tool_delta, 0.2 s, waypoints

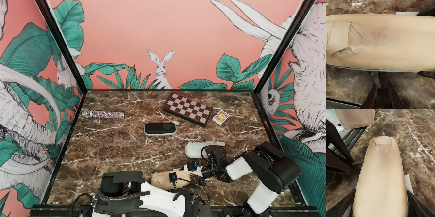R 100 871 288, -89 44 -11, -12 2 99, 77. L 50 876 210, -10 85 51, 99 2 16, 18. Camera 895, 0 78 63, 100 0 0

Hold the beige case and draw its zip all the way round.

R500497500501500499487 L504507500497503498501
